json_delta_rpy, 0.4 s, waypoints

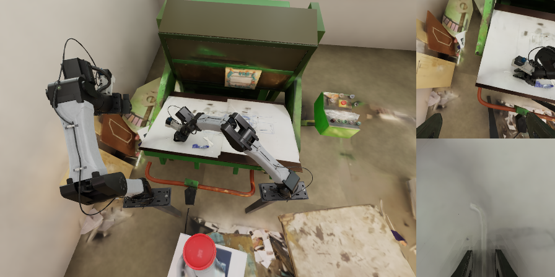R 333 202 104, -3 62 -78, 89 -33 -30, 25. L 277 357 479, 48 0 -88, 1 -100 0, 92. Camera -149 30 1021, 46 -1 -89, -4 -100 -1

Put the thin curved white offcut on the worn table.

{"right": {"position": {"x": -2.3, "y": -2.2, "z": -3.6}, "rotation": {"roll": -0.5, "pitch": 0.7, "yaw": 0.2}, "grip": 0.12}, "left": {"position": {"x": 0.1, "y": 0.0, "z": 0.3}, "rotation": {"roll": 0.0, "pitch": -0.1, "yaw": 0.0}}}
